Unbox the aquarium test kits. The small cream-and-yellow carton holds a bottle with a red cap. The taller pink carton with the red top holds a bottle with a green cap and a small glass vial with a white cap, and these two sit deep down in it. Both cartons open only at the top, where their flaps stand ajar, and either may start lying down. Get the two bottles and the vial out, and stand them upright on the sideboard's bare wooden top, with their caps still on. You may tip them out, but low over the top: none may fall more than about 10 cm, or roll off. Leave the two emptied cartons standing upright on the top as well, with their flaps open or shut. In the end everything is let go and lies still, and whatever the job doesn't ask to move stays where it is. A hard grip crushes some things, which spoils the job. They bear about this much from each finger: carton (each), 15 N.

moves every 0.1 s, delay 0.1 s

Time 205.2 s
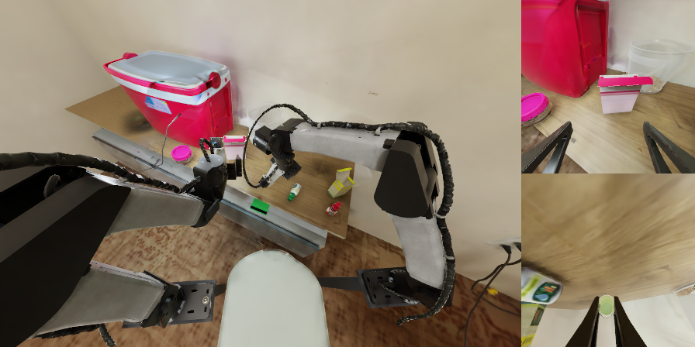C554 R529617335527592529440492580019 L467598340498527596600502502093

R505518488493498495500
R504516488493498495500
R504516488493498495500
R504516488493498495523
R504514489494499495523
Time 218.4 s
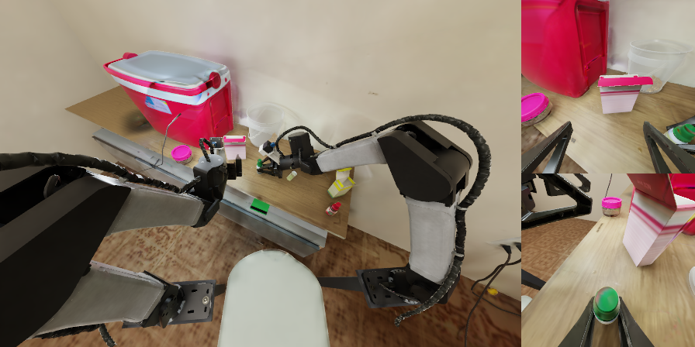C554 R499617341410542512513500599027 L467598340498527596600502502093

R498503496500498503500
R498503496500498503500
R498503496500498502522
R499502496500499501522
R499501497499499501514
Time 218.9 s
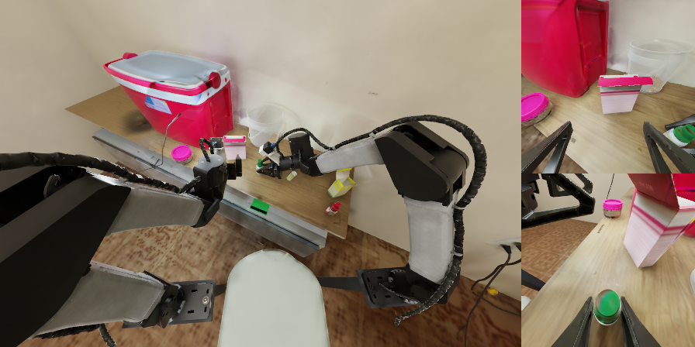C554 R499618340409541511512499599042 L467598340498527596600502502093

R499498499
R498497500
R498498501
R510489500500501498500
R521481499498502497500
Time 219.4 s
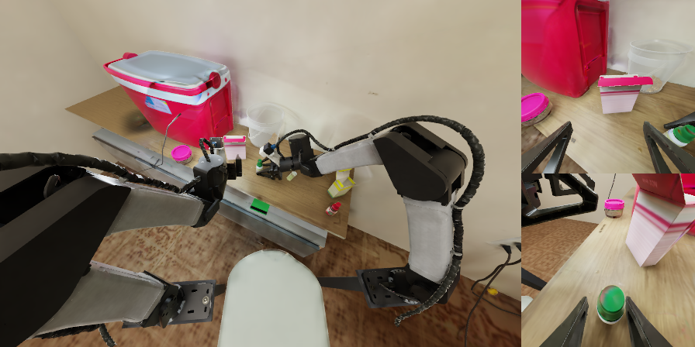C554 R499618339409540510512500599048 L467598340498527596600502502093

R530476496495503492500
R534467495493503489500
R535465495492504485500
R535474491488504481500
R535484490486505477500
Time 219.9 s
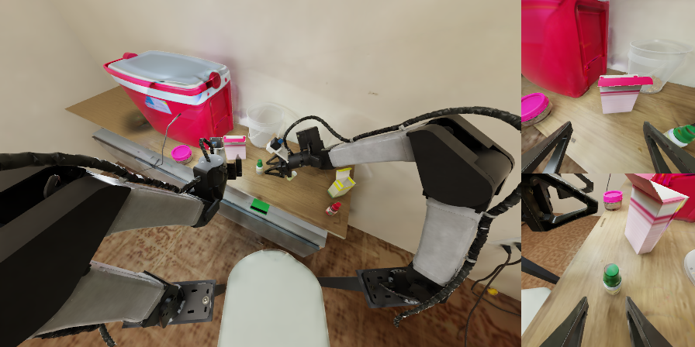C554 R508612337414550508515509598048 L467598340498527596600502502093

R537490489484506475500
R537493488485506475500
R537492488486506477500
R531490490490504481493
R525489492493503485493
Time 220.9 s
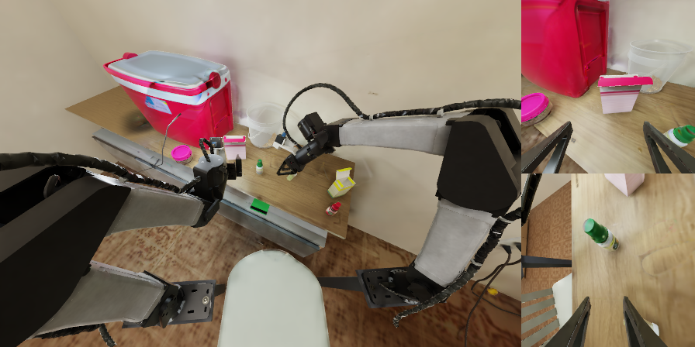C554 R520612331436577496549545575042 L467598340498527596600502502093

R507485504460554497500
R507485504459555497500
R507485504459555497500
R506485505459556497500
R506485505459556497500
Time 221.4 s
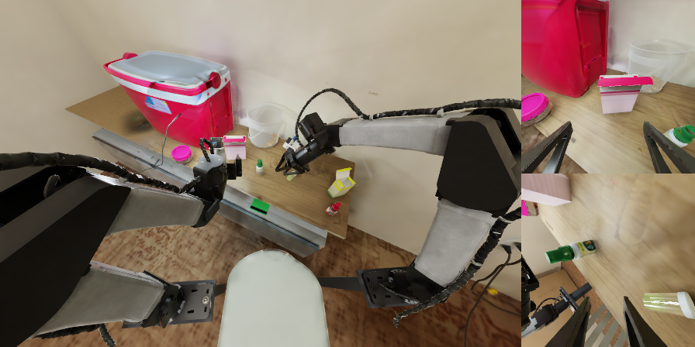C554 R520612331437578496578563502042 L467598340498527596600502502093

R508485504470541496500
R510485504482527495500
R515486503488516490500
R520487502490511486500
R525491501488509481500
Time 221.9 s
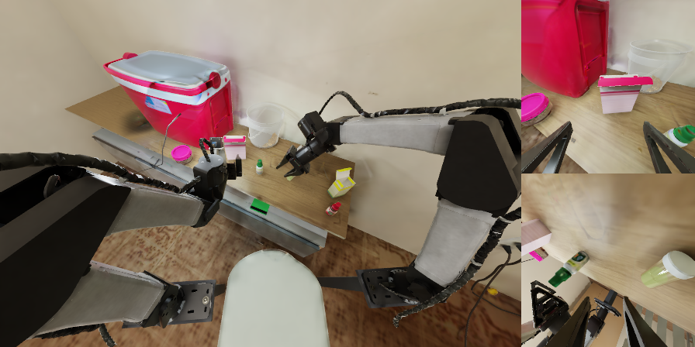C554 R521610332440579495571551452042 L467598340498527596600502502093

R529501497486507478500
R529509493486506479500
R529511488485505478500
R527508488485504478500
R524504492488504480500
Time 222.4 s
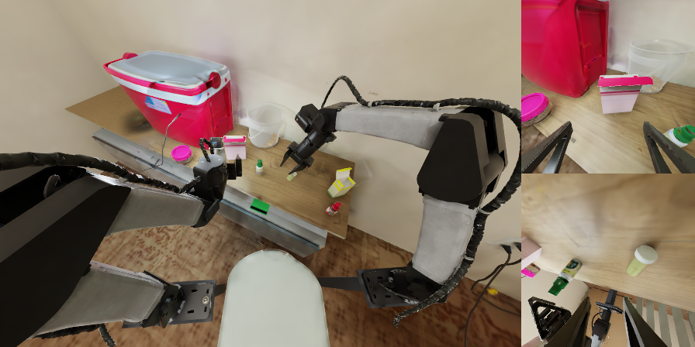C554 R525609333453588488575532442042 L467598340498527596600502502093

R524505492488504480500
R526505490486504479500
R525505491486504479500
R523504489489502482500
R521501486491501486500
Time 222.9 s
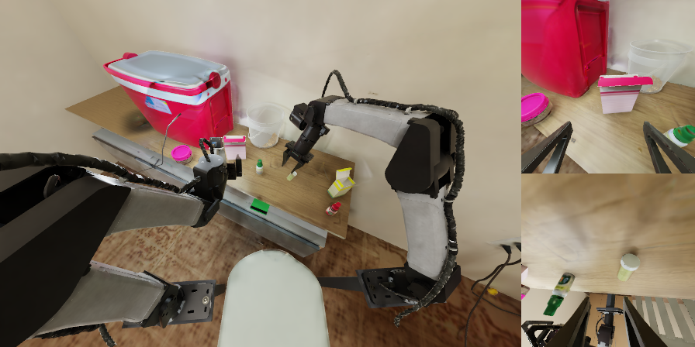C554 R528612335467592480575513435042 L467598340498527596600502502093

R518497486494500489500
R514495490496500492500
R513496493497500493500
R512496494498499494500
R510497494498499495500
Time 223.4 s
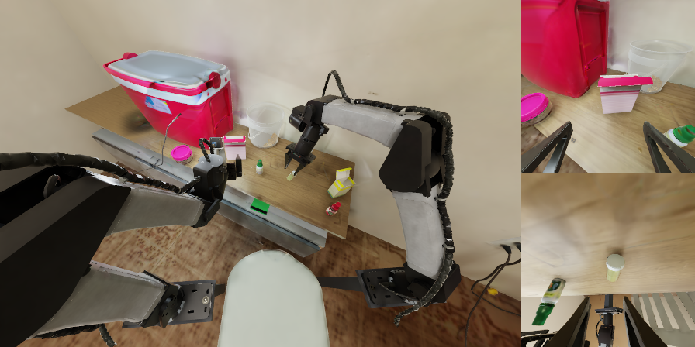C554 R530612333473593476575505434042 L467598340498527596600502502093

R507499495498499496500
R505499497
R502499499
hold
hold
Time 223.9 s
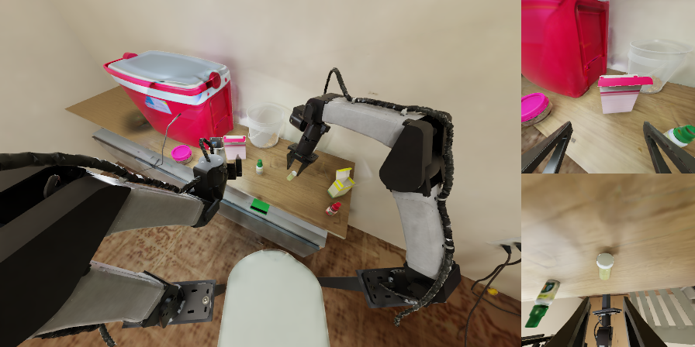C554 R533611332477594474575500434042 L467598340498527596600502502093

hold
hold
R502509505500502501500
R505517509500504501500
R505524509500505501500
R505529508500505501500
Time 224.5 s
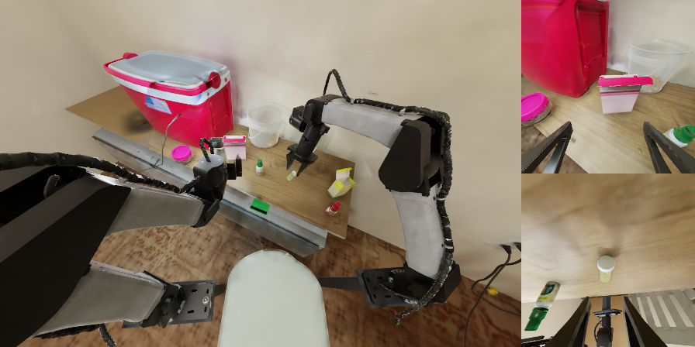C554 R533613332477594474575500434042 L467598340498527596600502502093

R504528506500504501500
R501524505501503501500
R499517504
R499512504
R500508503
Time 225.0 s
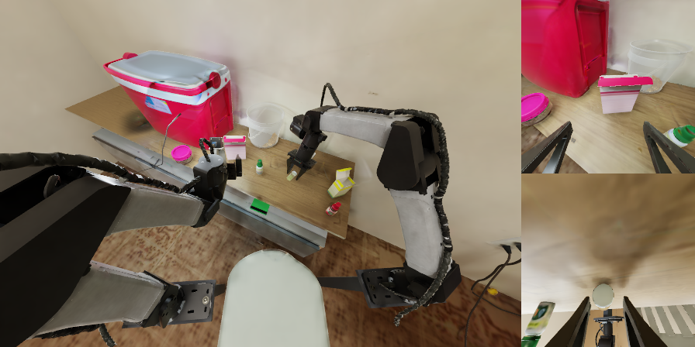C554 R534621334476594475574500433042 L467598340498527596600502502093

R500506501
R501506500
R501506499
R502506499
R502504499
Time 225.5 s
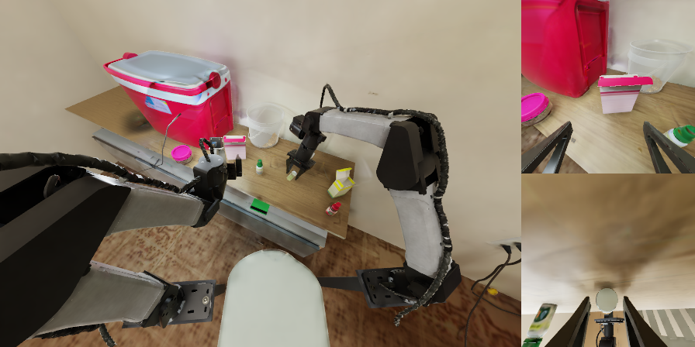C554 R534622334476594475573501432042 L467598340498527596600502502093

R501502500499501500473
R500500501500501500473
R500500501500501500485
R499500500500500500494
R499500500500500500494
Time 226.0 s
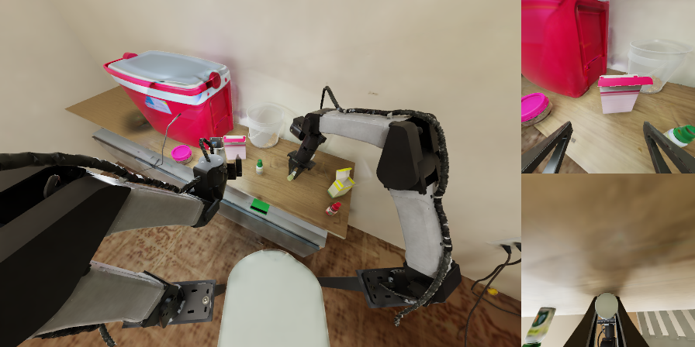C554 R534623334476594475572500431022 L467598340498527596600502502093

R500500500500500500494
R499493500500500500504
R499487500
R499482500
R500479500
R500481499
R500484498
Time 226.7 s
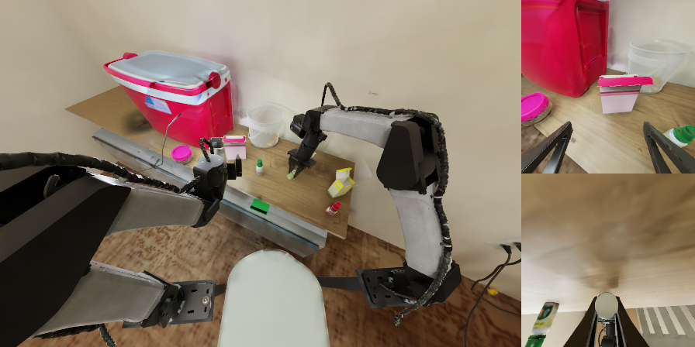C554 R534620335476594475572500431022 L467598340498527596600502502093

R500486499
R500488499
R500489500
R500490500
R500490500
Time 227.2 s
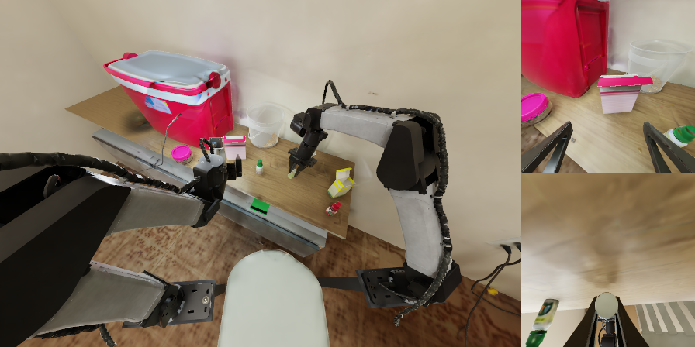C554 R534619334476594474572499431022 L467598340498527596600502502093

R499491500
R500493500
R499494501
R499494501
R499495501
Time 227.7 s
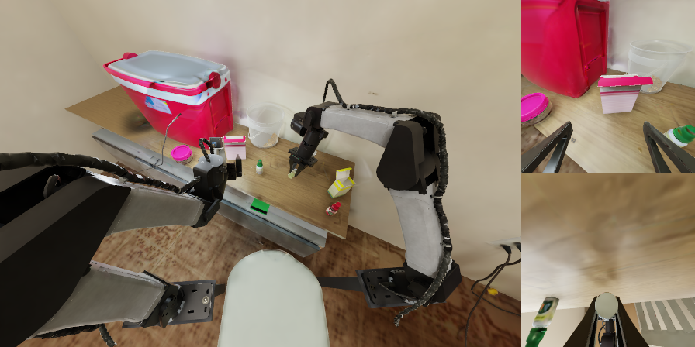C554 R534618334477594474572499431022 L467598340498527596600502502093

R500496501
R500496501
R500496501
R499496501
R499497500
R500498500
R500499500
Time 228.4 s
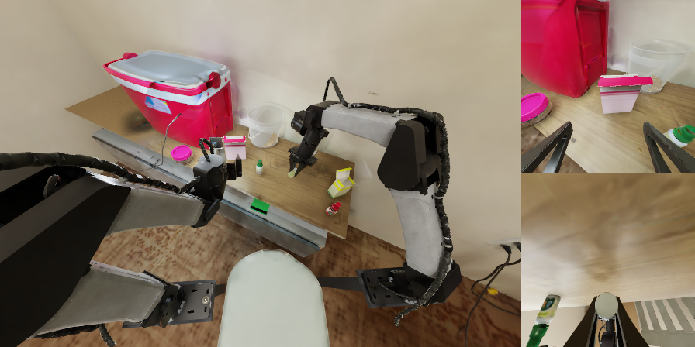C554 R534617334476594475572500431022 L467598340498527596600502502093

hold
R500502499
R500502500
R500502500
R500502500
R500502500
R500502500
R500502500
R499502499501499499500
R499501499503497498500
R500500501507495494500
R501498502510493491500
R501495504515491487500
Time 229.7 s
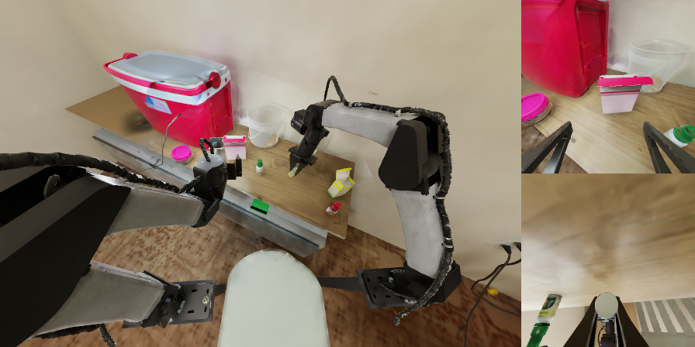C554 R534617335478595477573500432022 L467598340498527596600502502093

R502492506519489485500
R504491509522488484500
R505491513524488484500
R506493516525488484500
R507493519525488484500
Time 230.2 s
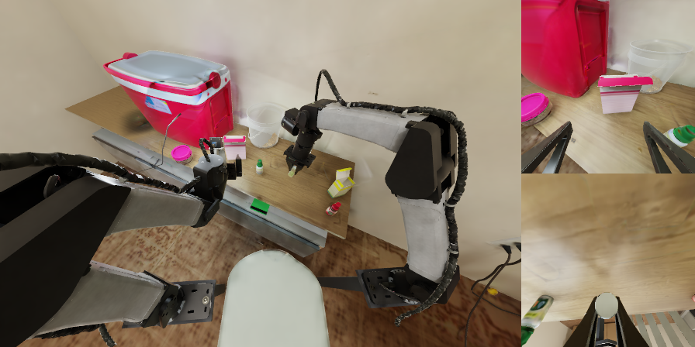C554 R534615334496600495582500442022 L467598340498527596600502502093

R507492520526488484500
R506489522527488485500
R505486522528488486500
R503483524529488487500
R502481525530488488500
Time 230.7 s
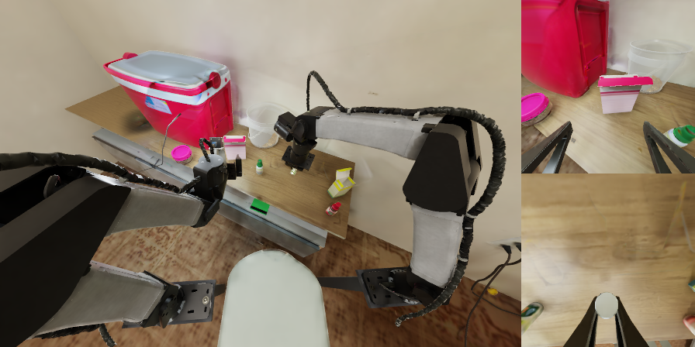C554 R536614337512597521590499455022 L467598340498527596600502502093

R502481525531489489500
R501480525532489490500
R500478526532489491500
R498476527533489492500
R496475527533489493500
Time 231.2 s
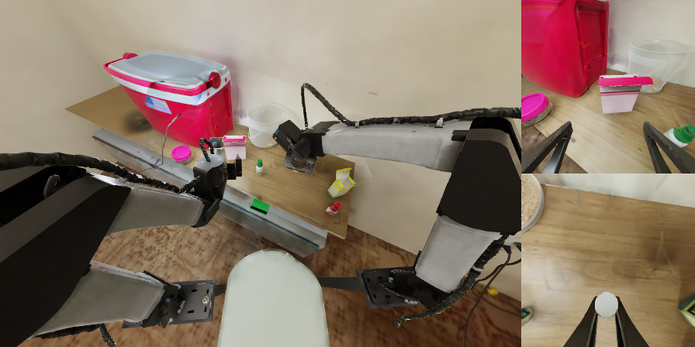C554 R538611340518584550595497470022 L467598340498527596600502502093

R495475525533489495500
R494474524533490496500
R493474523532490497500
R492473522532491498500
R491475520530492500500
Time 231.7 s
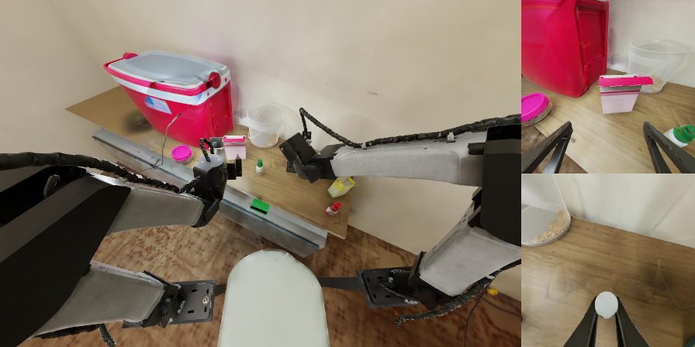C554 R540610344515565575599496484022 L467598340498527596600502502093

R491476518529493501500
R491480516525495502500
R492485514522496503500
R493493512518498503500
R495504508513499503500
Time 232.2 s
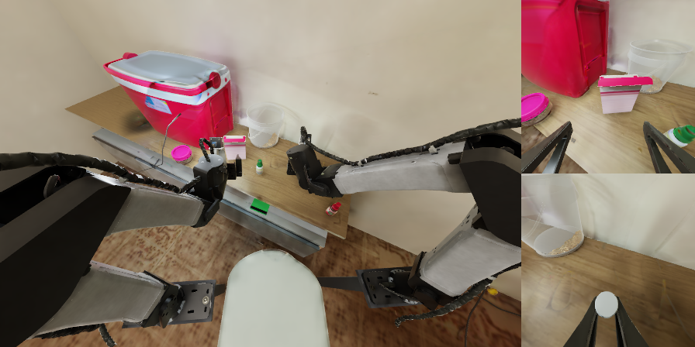C554 R539608347507546589600497494022 L467598340498527596600502502093

R497515506509501502500
R498518504507501501500
R498514503506502501500
R499511502505502501500
R499509502505502502500
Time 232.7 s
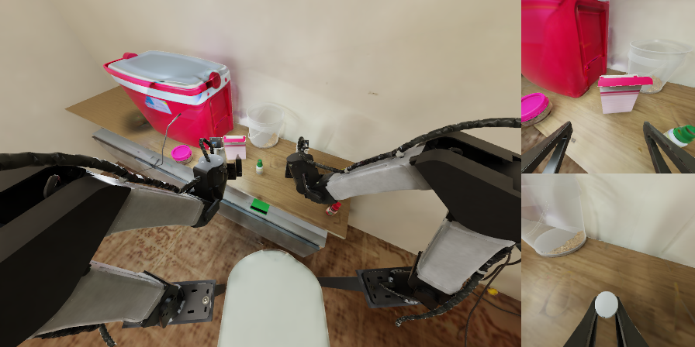C554 R538614349505541591600498495022 L467598340498527596600502502093

R500510501504502502500
R500511500504502501500
R501512500504502501500
R501512500504502501500
R501510499503501501500
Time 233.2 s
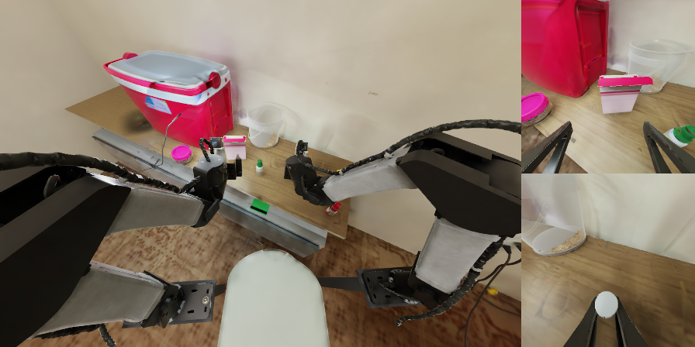C554 R537617349505540592600499495022 L467598340498527596600502502093

R501507499503501500500
R501506500503501501500
R500505500503501501500
R501506500503502500500
R501506499503501500500
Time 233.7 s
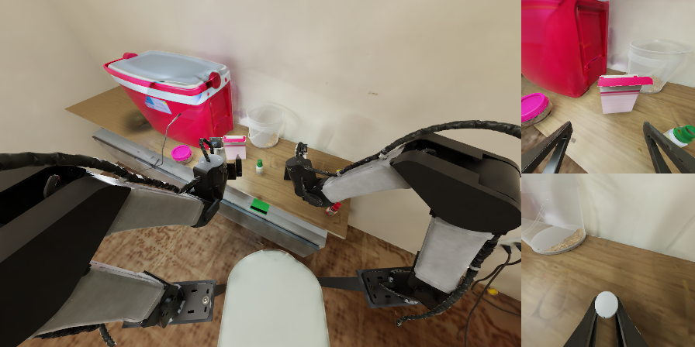C554 R537618349505539592600499495021 L467598340498527596600502502093

R501506499503501500500
R501505499503502500500
R501505500
R501504499
hold
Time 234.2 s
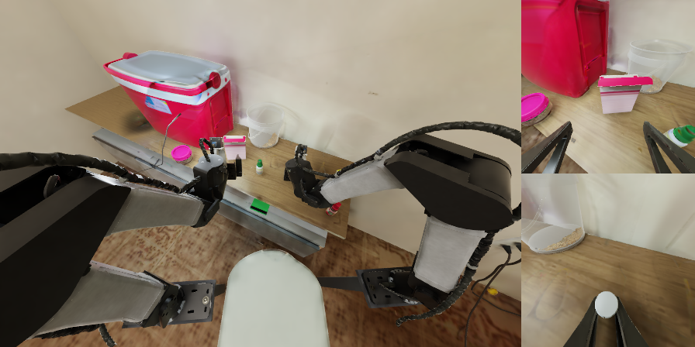C554 R538619349506538592600499494021 L467598340498527596600502502093

hold
hold
hold
hold
R500501500499499500526
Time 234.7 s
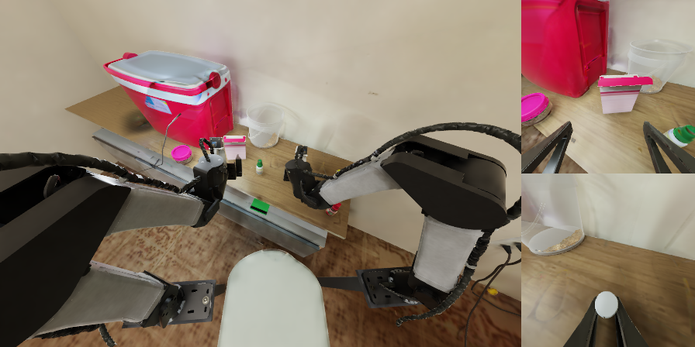C554 R538619349507536593600500493021 L467598340498527596600502502093

R500501500499499500526
R500501500499499500517
hold
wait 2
R498493497499499500505
R498485493499499500505
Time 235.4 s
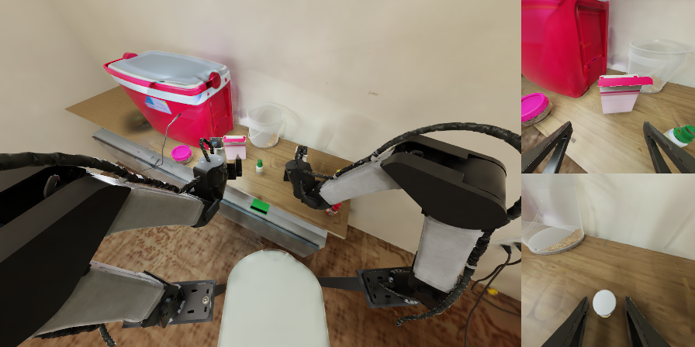C554 R538619349507537593600499493047 L467598340498527596600502502093

R497471490500499500511
R495456488501499502509
R495444488503500503515
R498442486502501503511
R501448484501502501516
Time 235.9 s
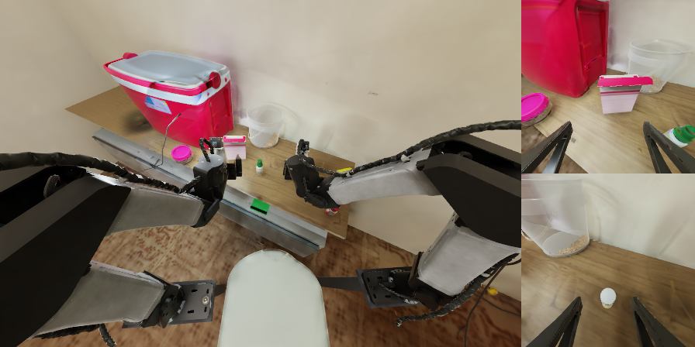C554 R536609345504537593600499496066 L467598340498527596600502502093

R503451483500503500510
R503459486500503500505
R502464491501503501500
R502473496501503501500
R502480499502503502500
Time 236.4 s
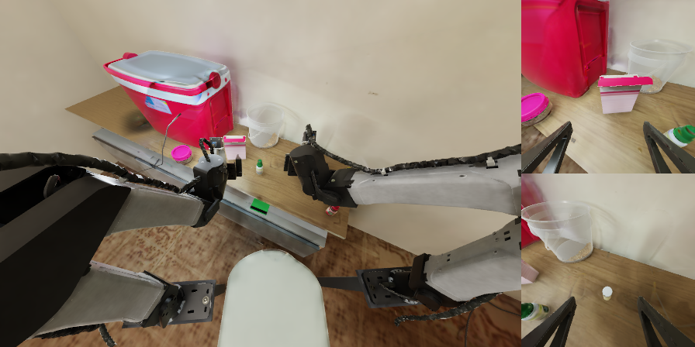C554 R536596340504539592600497497078 L467598340498527596600502502093

R501482500503503502500
R499481501504503503500
R499480501504503504500
R499480502504502504500
R499482502504502504500
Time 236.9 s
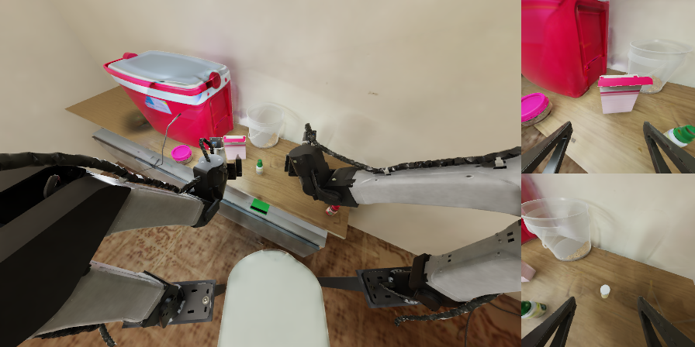C554 R537596339506540592600496496078 L467598340498527596600502502093

R499486502503501503500
R499493501
hold
hold
hold
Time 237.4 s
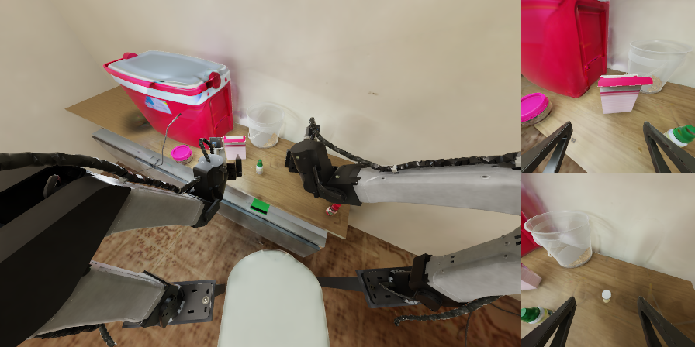C554 R537591340506537593600499494078 L467598340498527596600502502093

hold
hold
hold
hold
hold
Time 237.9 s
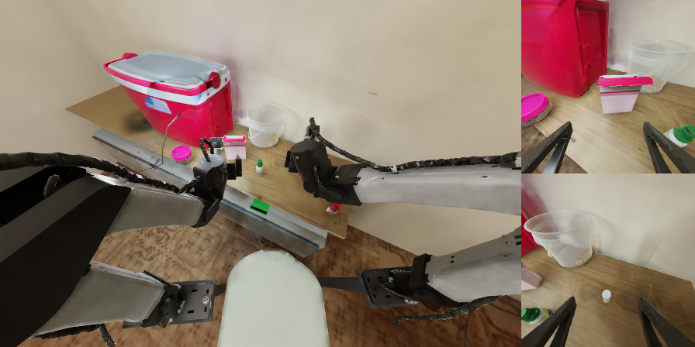C554 R537591340506537593600499494078 L467598340498527596600502502093

hold
hold
hold
hold
hold
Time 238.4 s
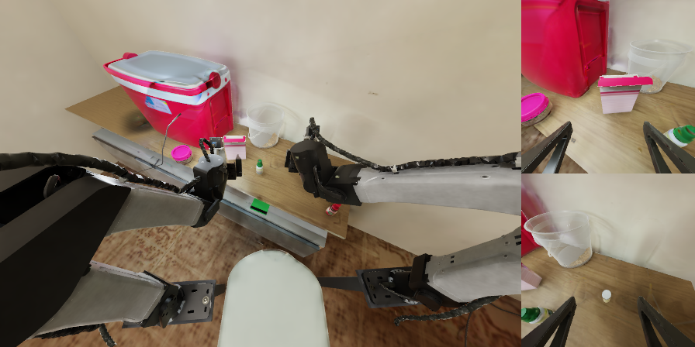C554 R537591340506537593600499494078 L467598340498527596600502502093

done
